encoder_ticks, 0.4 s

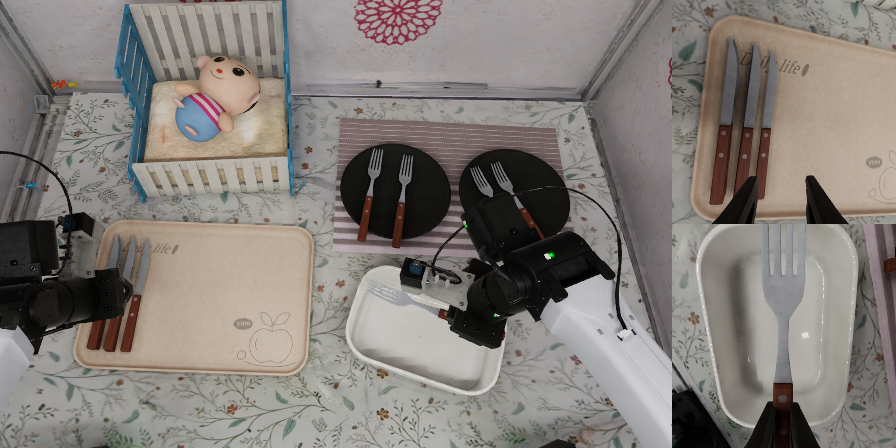R joints 21 78 66 -71 -9 -47, 219 -192 147, 7 19 -98, 93 -36 0, 13. L joints 9 68 46 -44 12 -1, 268 310 114, 43 -14 -89, 7 -98 19, 35. Camera 5 0 858, 45 -3 -89, -1 -100 3
2286,2935,2794,1245,1949,1513,13,2151,2822,2570,1544,2184,2040,35

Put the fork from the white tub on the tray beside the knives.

2284,2949,2838,1317,1864,1685,0,2111,2804,2522,1687,2283,1874,44
